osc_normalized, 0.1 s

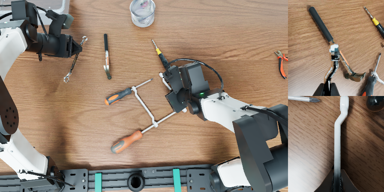R 287 -124 15, 41 29 -86, 57 -82 0, 8. L 409 190 111, 29 -59 -76, -35 -80 49, 8. Camera -19 -32 841, 34 1 -94, -1 -100 -2

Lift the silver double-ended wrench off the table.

[0.000, 0.000, 0.000, 0.000, 0.000, 0.000, 1.00, 0.021, -0.015, 0.023, -0.098, 0.021, 0.041, 1.00]
